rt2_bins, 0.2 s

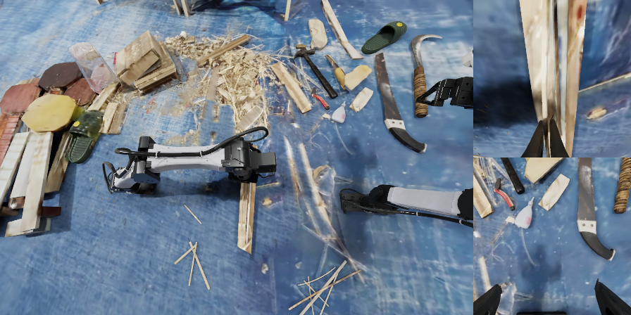R 273 -538 303, 45 1 -89, -2 -100 -2, 92. L 55 2 79, -1 -8 -100, -9 -99 8, 5. Camera -82 -2 722, 32 7 -94, 8 -100 -4

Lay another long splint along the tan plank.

0 128 128 128 128 128 128 0 128 127 124 130 128 127 255
